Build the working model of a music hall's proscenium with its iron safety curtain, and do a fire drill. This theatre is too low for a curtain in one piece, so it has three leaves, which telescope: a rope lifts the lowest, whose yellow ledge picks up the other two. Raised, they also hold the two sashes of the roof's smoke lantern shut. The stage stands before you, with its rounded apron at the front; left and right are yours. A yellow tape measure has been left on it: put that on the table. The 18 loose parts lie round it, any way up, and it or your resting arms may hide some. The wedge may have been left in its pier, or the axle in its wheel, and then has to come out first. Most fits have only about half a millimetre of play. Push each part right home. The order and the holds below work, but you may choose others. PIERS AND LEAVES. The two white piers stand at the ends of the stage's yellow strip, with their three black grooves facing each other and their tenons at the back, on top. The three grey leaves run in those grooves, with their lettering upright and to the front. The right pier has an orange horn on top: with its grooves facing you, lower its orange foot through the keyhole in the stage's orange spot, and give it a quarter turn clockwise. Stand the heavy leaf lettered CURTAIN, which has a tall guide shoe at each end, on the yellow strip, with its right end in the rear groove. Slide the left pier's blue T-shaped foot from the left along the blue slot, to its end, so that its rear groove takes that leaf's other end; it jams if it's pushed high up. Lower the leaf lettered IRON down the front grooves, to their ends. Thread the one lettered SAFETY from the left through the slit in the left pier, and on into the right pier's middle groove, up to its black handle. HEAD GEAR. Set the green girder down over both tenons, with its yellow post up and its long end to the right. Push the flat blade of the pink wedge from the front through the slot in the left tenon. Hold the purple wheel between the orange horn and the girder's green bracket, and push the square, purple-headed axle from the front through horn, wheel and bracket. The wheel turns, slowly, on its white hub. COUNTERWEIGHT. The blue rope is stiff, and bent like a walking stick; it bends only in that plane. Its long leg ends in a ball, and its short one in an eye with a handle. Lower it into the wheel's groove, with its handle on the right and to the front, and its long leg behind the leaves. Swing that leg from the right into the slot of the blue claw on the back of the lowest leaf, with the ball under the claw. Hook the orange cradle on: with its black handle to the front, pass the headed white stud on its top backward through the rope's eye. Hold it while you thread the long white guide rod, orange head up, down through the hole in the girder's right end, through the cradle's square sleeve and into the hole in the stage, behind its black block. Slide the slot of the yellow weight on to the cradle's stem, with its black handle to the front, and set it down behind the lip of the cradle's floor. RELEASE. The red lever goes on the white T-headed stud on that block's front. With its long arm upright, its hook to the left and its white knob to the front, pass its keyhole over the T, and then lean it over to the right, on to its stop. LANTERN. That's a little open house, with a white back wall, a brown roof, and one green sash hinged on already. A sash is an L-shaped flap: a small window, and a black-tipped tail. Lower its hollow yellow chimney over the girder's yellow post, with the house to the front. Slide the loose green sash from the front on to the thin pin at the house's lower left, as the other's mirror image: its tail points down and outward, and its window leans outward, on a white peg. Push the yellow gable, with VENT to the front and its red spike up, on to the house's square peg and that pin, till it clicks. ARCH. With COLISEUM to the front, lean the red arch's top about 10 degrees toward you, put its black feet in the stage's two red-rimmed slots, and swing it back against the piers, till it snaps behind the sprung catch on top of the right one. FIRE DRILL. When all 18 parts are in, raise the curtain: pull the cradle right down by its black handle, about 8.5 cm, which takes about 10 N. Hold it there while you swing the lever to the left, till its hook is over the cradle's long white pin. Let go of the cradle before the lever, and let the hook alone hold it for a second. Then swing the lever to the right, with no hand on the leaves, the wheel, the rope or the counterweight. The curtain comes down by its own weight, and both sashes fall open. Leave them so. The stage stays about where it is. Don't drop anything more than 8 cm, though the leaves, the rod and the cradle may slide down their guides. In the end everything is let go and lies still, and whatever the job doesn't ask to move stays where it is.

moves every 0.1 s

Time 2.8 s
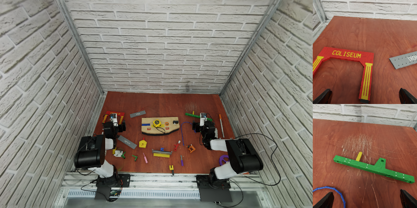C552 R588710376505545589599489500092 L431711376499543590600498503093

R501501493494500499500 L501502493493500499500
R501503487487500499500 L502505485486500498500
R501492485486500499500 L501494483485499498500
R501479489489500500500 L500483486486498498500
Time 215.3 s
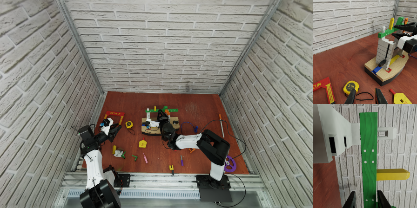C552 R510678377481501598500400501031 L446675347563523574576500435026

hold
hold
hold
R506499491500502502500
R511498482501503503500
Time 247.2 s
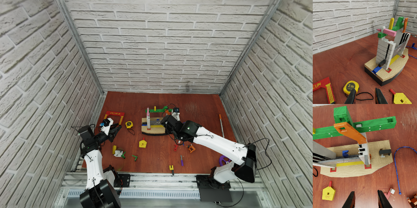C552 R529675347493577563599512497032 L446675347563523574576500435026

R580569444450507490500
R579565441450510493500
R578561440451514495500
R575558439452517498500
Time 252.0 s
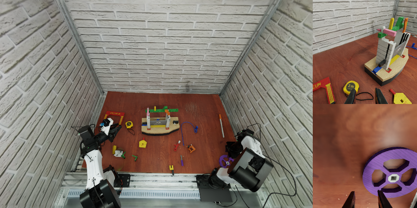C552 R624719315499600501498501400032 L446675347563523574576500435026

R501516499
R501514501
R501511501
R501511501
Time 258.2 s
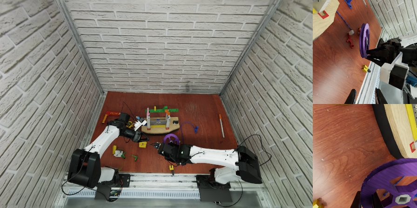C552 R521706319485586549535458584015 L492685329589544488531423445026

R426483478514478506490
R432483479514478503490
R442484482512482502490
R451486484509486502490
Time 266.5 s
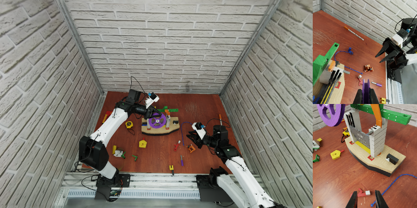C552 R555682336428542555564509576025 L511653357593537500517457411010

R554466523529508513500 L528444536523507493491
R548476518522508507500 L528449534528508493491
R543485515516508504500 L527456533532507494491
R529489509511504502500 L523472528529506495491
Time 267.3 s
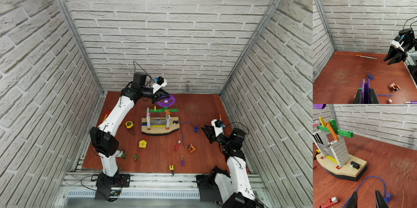C552 R578679346440526576579505561025 L522633372597525505505500400010

R498492497506496499500 L508526507501501501491
R498492497505496499500 L506520505
R498493497505497499500 L505512504
R498494498504497499500 L505506504
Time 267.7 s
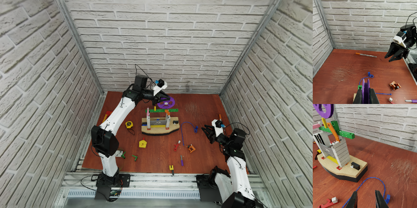C552 R578678346439524575578503562025 L523637372596526504504499400010

R498495498503498499500 L505505504
R499496499 L505505503
R500498500 L505506503
R500499500 L504506503
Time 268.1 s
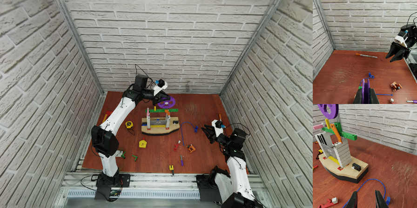C552 R577677345438523575577501564025 L523637372597526504504500400010

L503506504
L502506504
L501505503
L500503502
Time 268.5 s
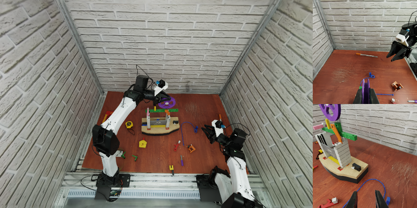C552 R577677345438523575577501564025 L524639373597526504504500400010

hold
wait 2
L500503500
L501506500
L501506500
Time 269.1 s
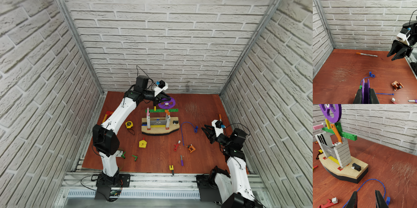C552 R577677345438523575577501564025 L524641373596527504504500400010

L500503499
L500500499
L500500499
L500501499
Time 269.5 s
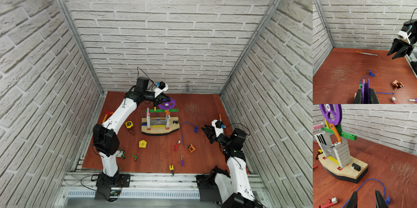C552 R578677345438523575577501563025 L524643373596527504504499400010

L500502499
L499503498
L499500498
L499496498
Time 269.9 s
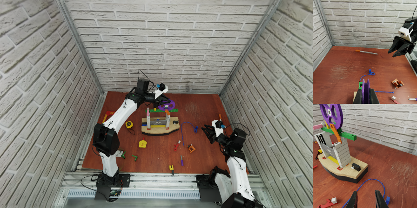C552 R578677345438523575577501563025 L524646373596527503504498400010

L499491498503500499491
L499491498503500499491
L499491497
L499491497
L499491497
L499492497
L499492497
L499493498
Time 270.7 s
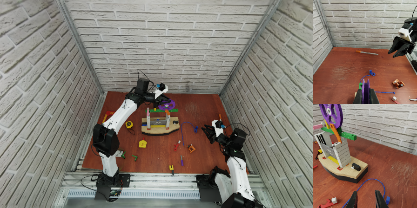C552 R578677345438523575577501563025 L524645373596527504504500400010

L499495499
hold
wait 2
L499507501
L498513502
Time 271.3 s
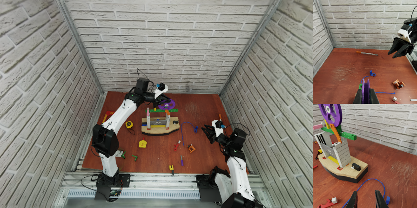C552 R578677345438523575577501563025 L524644373596526504504501400010

L498520502
L498524501
L499518500
L500513500
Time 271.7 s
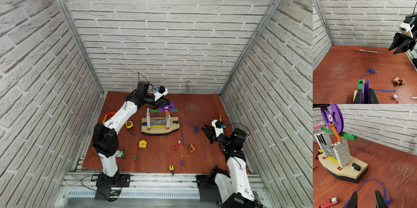C552 R578677345438523575577501563025 L524650373596527504504500400010

L500511500
L500512500
L499512499
L499513499
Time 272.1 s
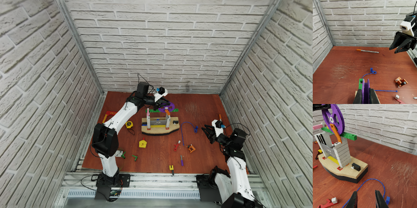C552 R578677345438523575577501563025 L524651373596526504504502400010

L500516499
L500518500
L500520501
L500520502497499502491
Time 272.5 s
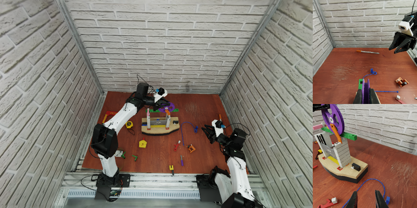C552 R578677345438523575577501563025 L524651372597524504503505400010

L500520502496499502491
L500520502496499502491
L499520503496499502491
L499520503495499502491
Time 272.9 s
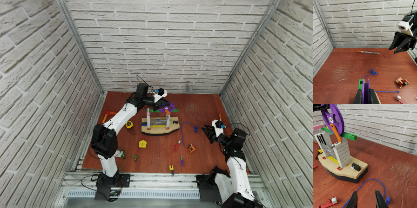C552 R578677345438523575577501563025 L524651372597524504503505400010

L500520503495499503491
L500520503495499503491
L500520503495499503491
L500519503495499503491
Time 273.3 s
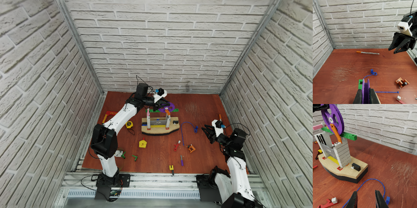C552 R578677345438523575577501563025 L524651372597523504503506400010

L500519503495499503491
L500519503495498503491
L500519503495498503491
L501512503496499503491
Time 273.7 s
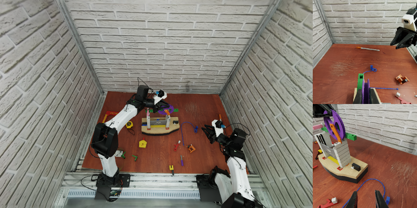C552 R578677345438523575577501563025 L524657373596526505504502400010

L501497501
L500495501
L500495501
L500495500
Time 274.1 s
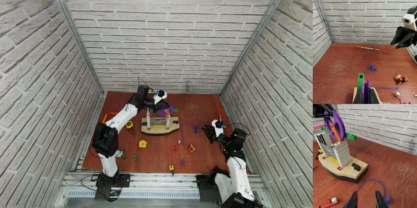C552 R578677345438523575577501563025 L524658373596527504504500400010

L501495500
L500495500
L500495500
L500495500
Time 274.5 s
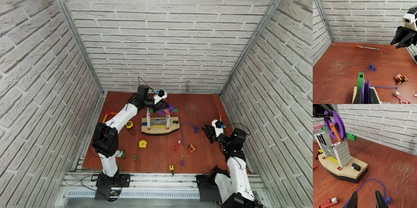C552 R578677345438523575577501563025 L524658373596528504505500400010

L501495499
L501495499
R500521492494504488500 L500495500
R500542483487508477500 L500495500
R494549471487503464500 L500496500
R490551463487497457500 L501497499
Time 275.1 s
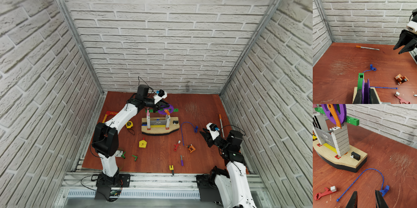C552 R575682341445535575579492561025 L524657373596528504505500400010

R488544461490489455505 L500497499
R489537462492484455505 L500497499
R491531466494480457500 L500497500
R492526469496477459500 L500497499
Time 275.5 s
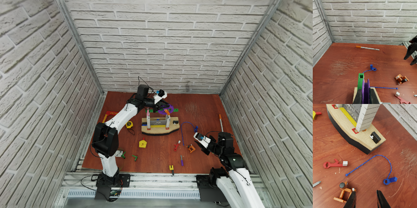C552 R566690329452562562553464577029 L524657373596528505505500400010

R494522472499475461500 L500498499
R494521474499473463500 L500498499
R496521476500472464500 L500498499
R496520477501471465500
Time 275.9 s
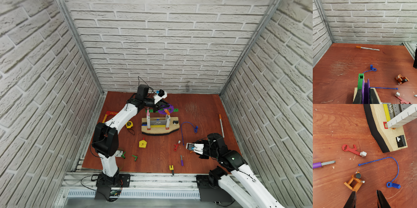C552 R561694320458578547512453588029 L524657373596527504504501400010

R497518479503470466500
R497517480504469467500
R498516482505469468500
R498515483506468469500
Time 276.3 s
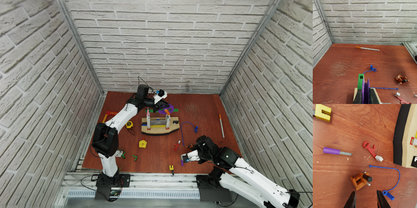C552 R557698313468587537468454583029 L524657373596527504504501400010

R498514484507468469500
R498513485508467470500
R497514485509467471500
R498514486509467472500
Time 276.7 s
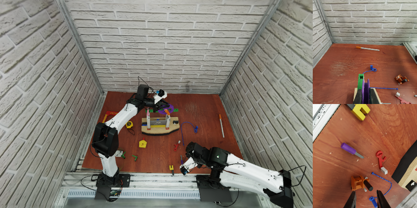C552 R553701308479592533435461565029 L524657373596527504504501400010

R498513487509469474500
R498512488509470475500
R498512489510472477500
R499512490510473479500
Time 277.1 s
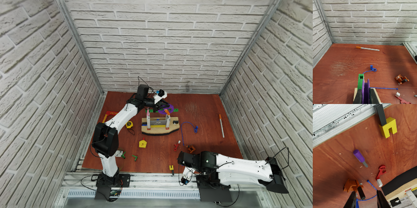C552 R549706302490593535409478534029 L524657373596527504504501400010

R500512492509476481500
R501512494509478482500
R499513495508479484500
R497514496508480486500
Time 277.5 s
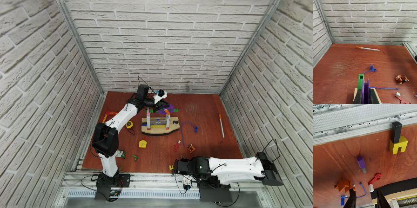C552 R547709299495592539401489512029 L524657373596527504504501400010

R499517498506484488500
R503521500505487489500
R510524504503493489500
R516526507502496489500
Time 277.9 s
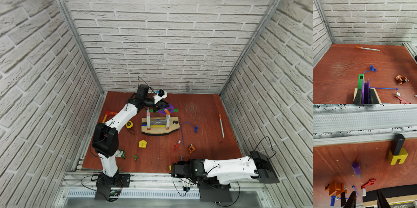C552 R544713299495591541400494502029 L524657373596527504504501400010

R515520507502497491500
R514514505502498493500
R512509503502498493500
R513508503502498493500
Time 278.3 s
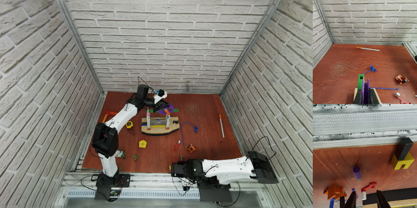C552 R544715299495591541400494501029 L524656373596527504504501400010

R514508503502498492500
R514508502502498492500
R513508502501498493500
R510505501501499495500
